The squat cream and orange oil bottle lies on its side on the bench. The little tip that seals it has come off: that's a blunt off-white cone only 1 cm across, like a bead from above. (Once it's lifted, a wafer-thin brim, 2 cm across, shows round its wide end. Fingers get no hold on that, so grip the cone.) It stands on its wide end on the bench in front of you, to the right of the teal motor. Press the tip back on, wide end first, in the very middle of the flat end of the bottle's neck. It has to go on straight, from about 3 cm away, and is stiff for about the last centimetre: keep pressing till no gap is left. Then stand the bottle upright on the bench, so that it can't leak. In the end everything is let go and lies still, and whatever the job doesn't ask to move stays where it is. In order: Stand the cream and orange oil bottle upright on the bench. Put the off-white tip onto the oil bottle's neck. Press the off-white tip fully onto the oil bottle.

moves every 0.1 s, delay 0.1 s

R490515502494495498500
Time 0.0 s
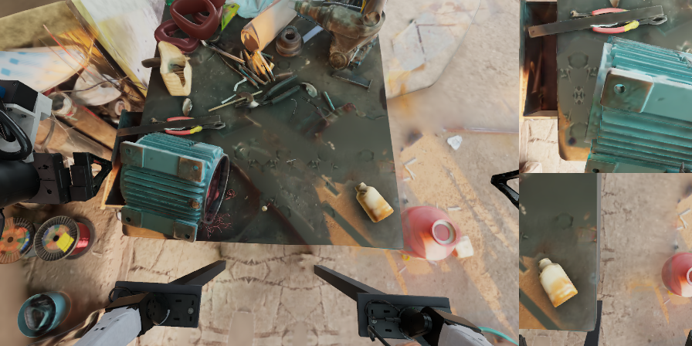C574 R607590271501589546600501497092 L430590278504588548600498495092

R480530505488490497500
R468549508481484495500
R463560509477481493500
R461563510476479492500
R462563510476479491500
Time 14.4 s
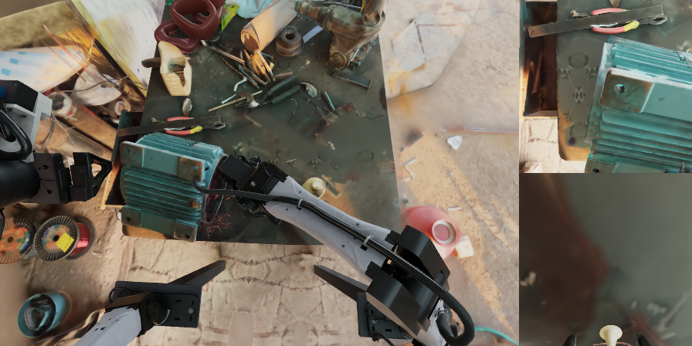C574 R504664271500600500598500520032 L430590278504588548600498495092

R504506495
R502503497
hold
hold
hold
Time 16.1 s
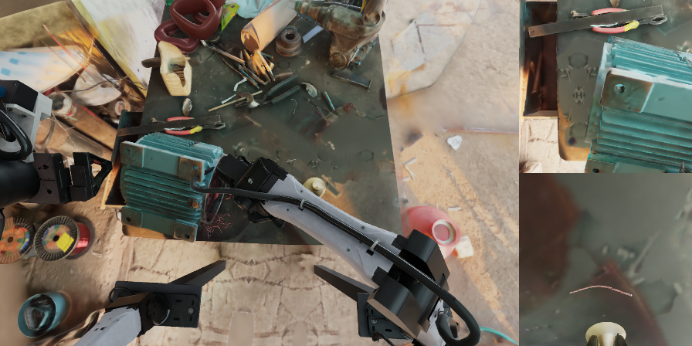C574 R509655266510599492597492521008 L430590278504588548600498495092

R524415524507500509492
R542429530507501509492
R559451532506500507492
R566465530505499506492
R557484521504497504492
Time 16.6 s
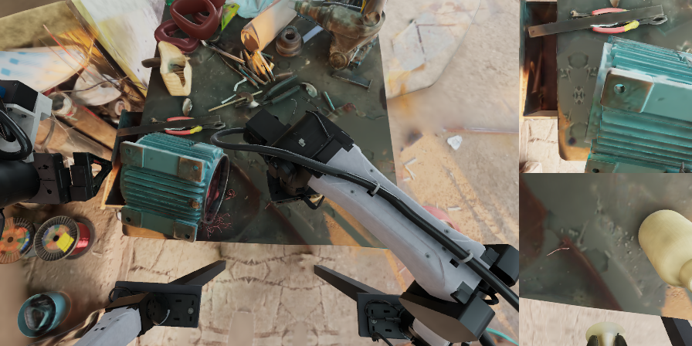C574 R520633274505600495598496518008 L430590278504588548600498495092

R544498516503496503492
R525498508503496502492
R511492502503496502492
R503485502504497503492
R502482503505499503492
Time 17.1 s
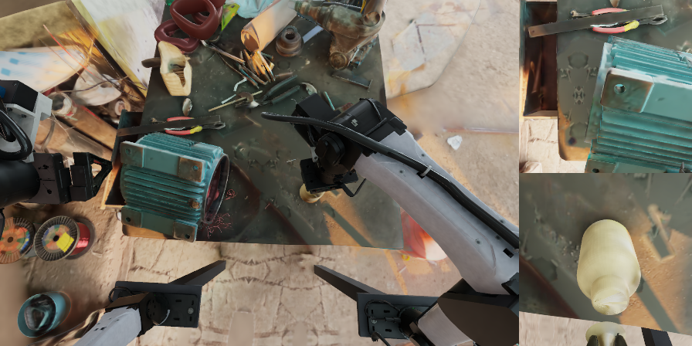C574 R537635279504600494598497519008 L430590278504588548600498495092

R502482503505500503492
R502482503505500503492
R502485503504500503492
R501491502
R500497502
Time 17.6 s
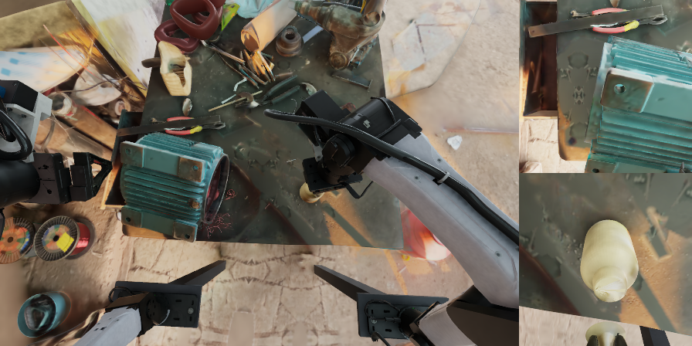C574 R537631279502600498598499521008 L430590278504588548600498495092

R500499502
R500499502
R500499502
R500499502
R500499502
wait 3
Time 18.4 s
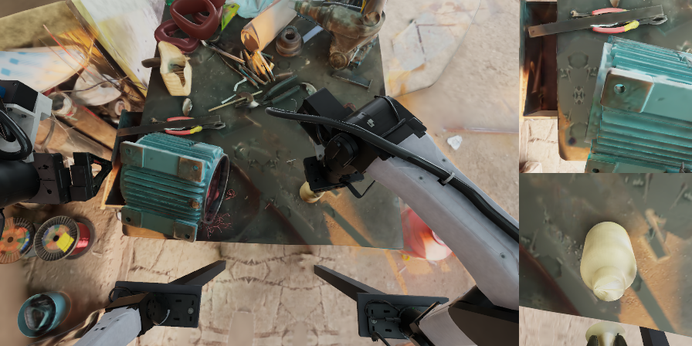C574 R537630280501600498598499521008 L430590278504588548600498495092

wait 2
R501504500
R503508502
R503512501
R503516498
R504515494497500498492
R504514494498500498492
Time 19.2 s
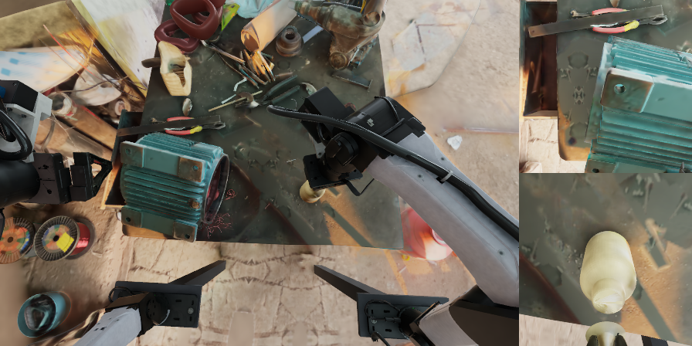C574 R537632282500600500598500520008 L430590278504588548600498495092

R503514495
R503514494
R503513494
R503513494
R504513494
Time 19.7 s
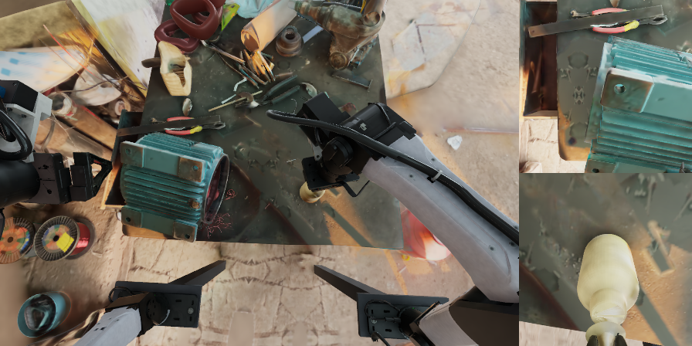C574 R537635282500600500598500520008 L430590278504588548600498495092

R504510493
R504508492497500498492
R505508492497500498492
R505508493497500498492
R504508492497500498492
R505508492497500498492
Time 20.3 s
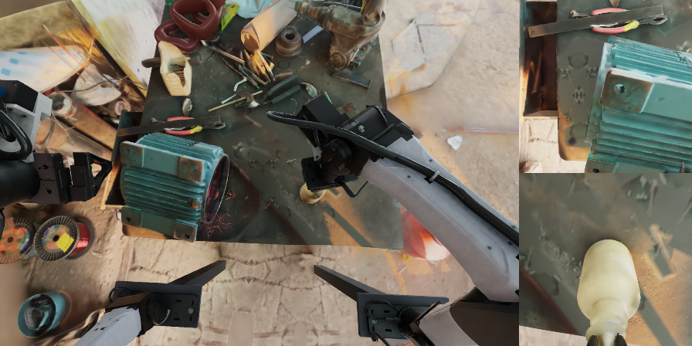C574 R537636282499600501598500520008 L430590278504588548600498495092

R504508493497500498492
R503508494497500498492
R502507496498500498492
R502507497
R502504497497500498492
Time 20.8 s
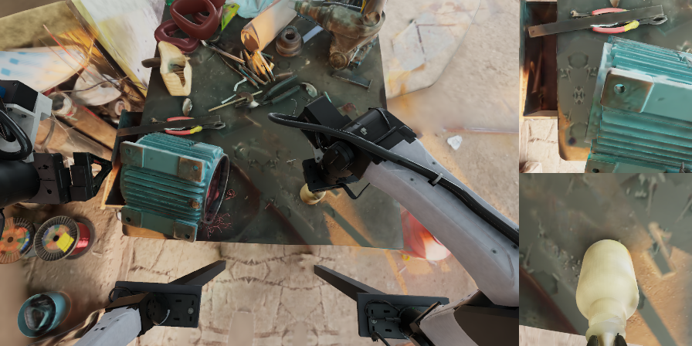C574 R538636282499600501598500520008 L430590278504588548600498495092

R502501497497500498492
R501498497
R500496499
R497493503
R495490506
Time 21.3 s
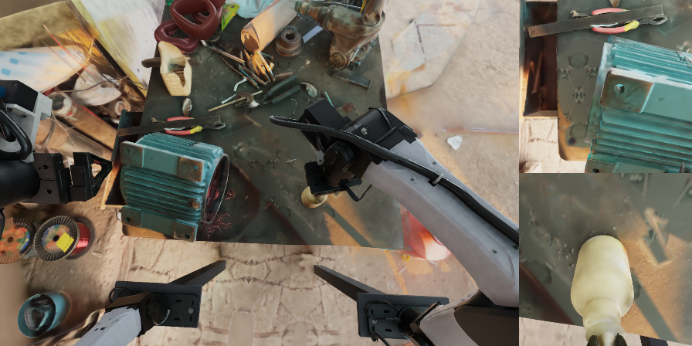C574 R539636279502600498598499520008 L430590278504588548600498495092

R494488507
R494488508502500502492
R494487508502500502492
R493485508502500502492
R494488509
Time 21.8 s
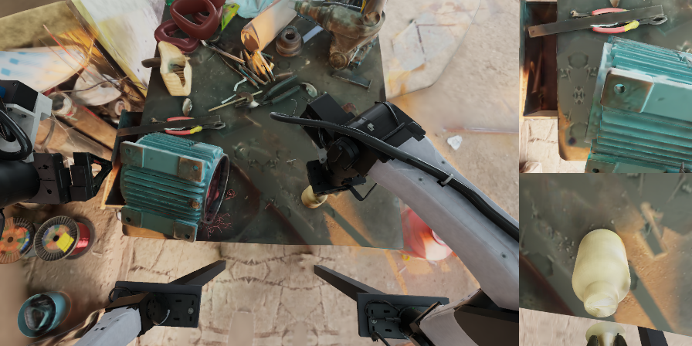C574 R540632279502600497598498520008 L430590278504588548600498495092

R494493509
R495498508
R495499507
R495499507
R496499506
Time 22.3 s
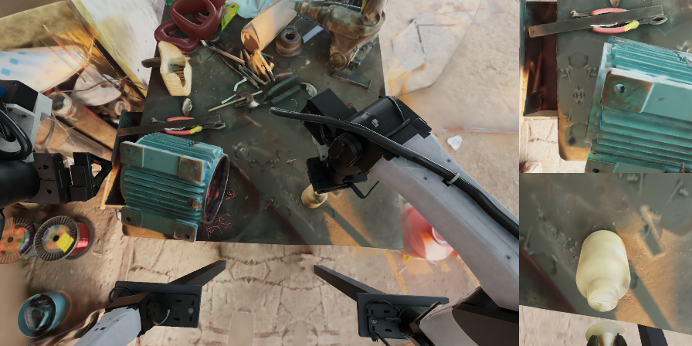C574 R539630280502600498598499520008 L430590278504588548600498495092

R497498504
R498499502
hold
hold
hold
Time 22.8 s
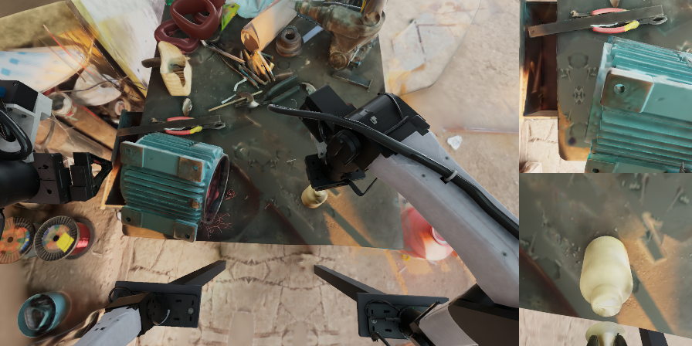C574 R538630281501600499598499520008 L430590278504588548600498495092

R501498496
R502497493
R502496490
R503495489
R505498488
R505500487
R504500487
R502497490
R501494492
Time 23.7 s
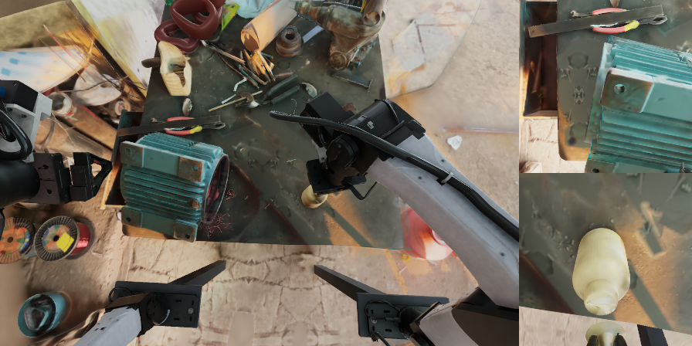C574 R540632279503600496598498520008 L430590278504588548600498495092

R500493493
R500492493
R500492493
R500493493
R499493495
R499497497
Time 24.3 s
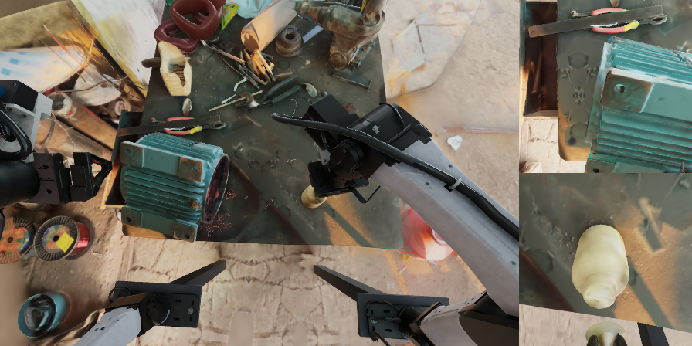C574 R540631277502600498598499520008 L430590278504588548600498495092

R500500498
hold
hold
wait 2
R498504500
R497507500
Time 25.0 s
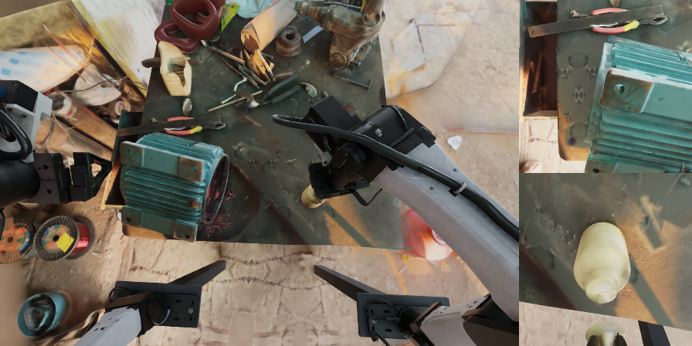C574 R540630277502600498598499520008 L430590278504588548600498495092

R498510499
R500512499
R501508499
R501507499
R500506500
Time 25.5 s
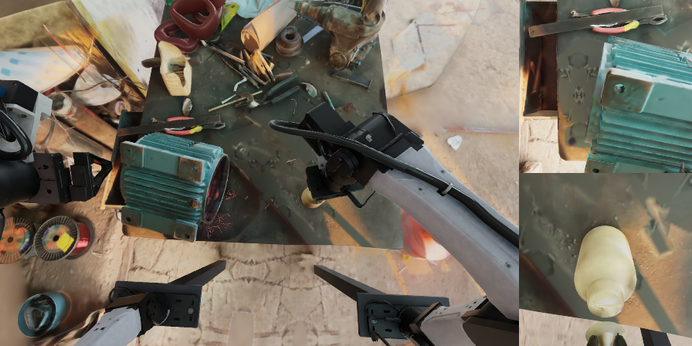C574 R539634276502600498598499520008 L430590278504588548600498495092

R501507499
R501507499
R501507500
R501507500
R501505500
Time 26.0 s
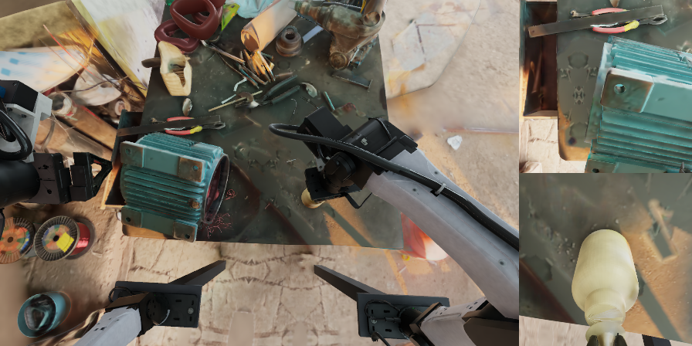C574 R539637277501600499598499520008 L430590278504588548600498495092

R501504499
R501504499
R501504500
R501504500
R501504500
R501504500
R501504500
R501503500
R501503500
R501503500
R500503500
R500503500
R500503500
R500503500
R500503500
R500503500
R500503500
R500502500
hold
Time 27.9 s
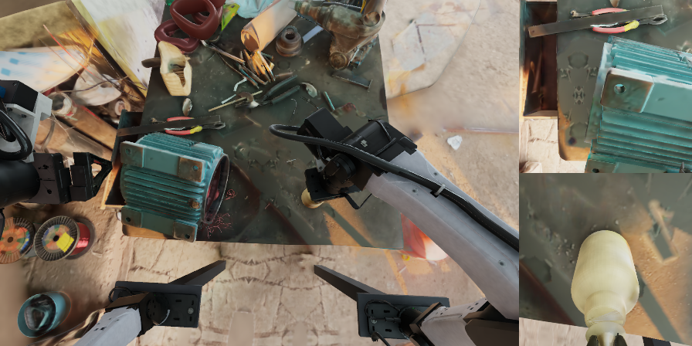C574 R539638277501600499598499520008 L430590278504588548600498495092

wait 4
R501508498499500499492
R502516497498500498492
R504523494495500496492
R506529490493500495492
R509536487490500493492
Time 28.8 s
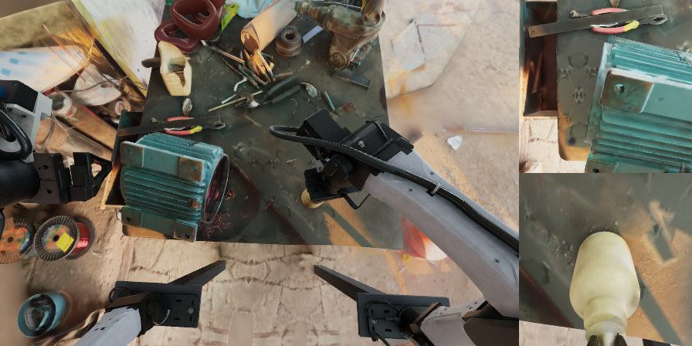C574 R539639277502600499598499520008 L430590278504588548600498495092

R511542484488500491492
R512546482486500490492
R514549480485500489492
R514546480486500490492
R514543481486500490492
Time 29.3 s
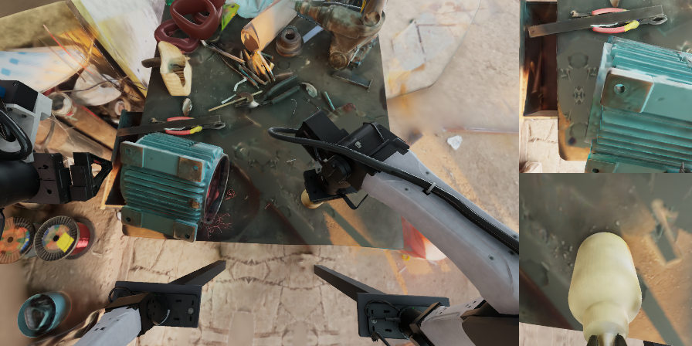C574 R539641276502600498598499520008 L430590278504588548600498495092

R510531486491500493492
R506518492495500496492
R503508496498500498492
R500499500501500500492
R501501499
R501502499
R501502499
R501502499
R501502499
R501502499
R501502499
R501502499
R501502499500500499532
R501502499500500500532
R501501499500500500521
R500502499
R500502499
R501502499
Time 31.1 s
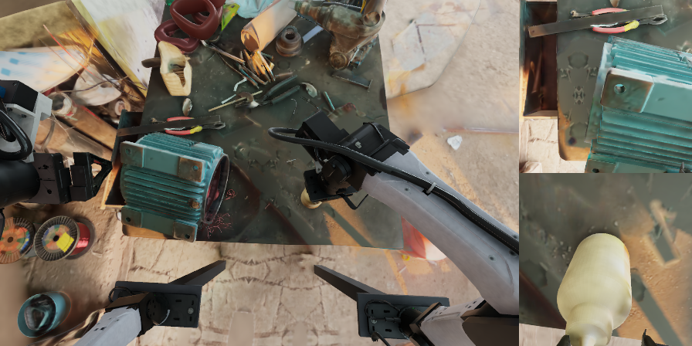C574 R539641276502600498598498520039 L430590278504588548600498495092

R500487499
R500472499
R498458502502500501500
R493448510506500504500
R493458510507500505500
R494474509506500504500
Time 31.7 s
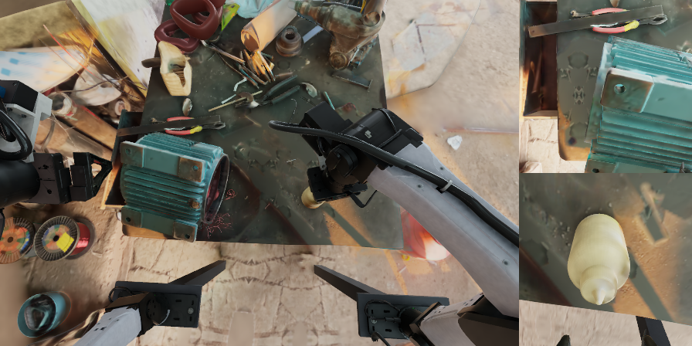C574 R540632275504600495598497520039 L430590278504588548600498495092

R497485505504500503500
R497486505504500502500
R497486505504500502500
R497486505504500502500
R497488504504500502500
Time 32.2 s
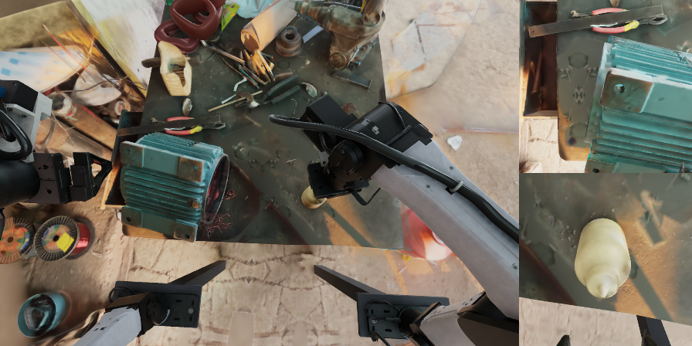C574 R539629276503600497598498520039 L430590278504588548600498495092

R499492502
R500494500
R500495500
R499495500
R499495500
R499495499
R500496499
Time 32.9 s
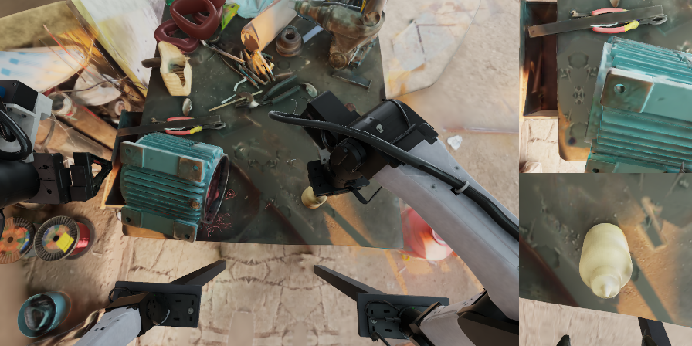C574 R539628277502600498598499520039 L430590278504588548600498495092

R500496499
R500497499
hold
hold
hold
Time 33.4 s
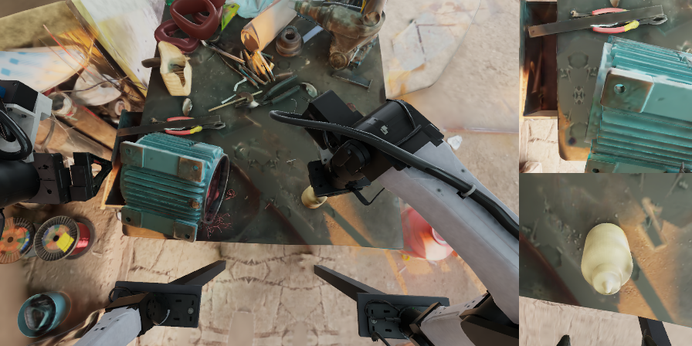C574 R539627277501600499598499520039 L430590278504588548600498495092

hold
hold
hold
hold
hold
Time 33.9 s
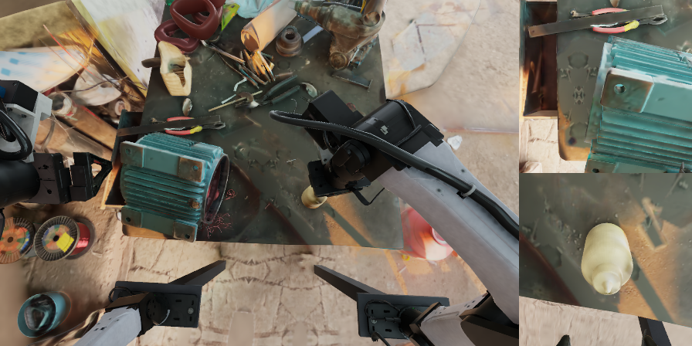C574 R539627277501600499598499520039 L430590278504588548600498495092

hold
hold
hold
hold
hold
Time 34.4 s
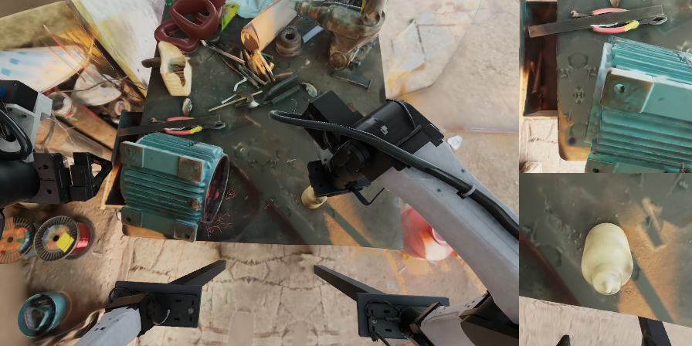C574 R539627277501600499598499520039 L430590278504588548600498495092

done
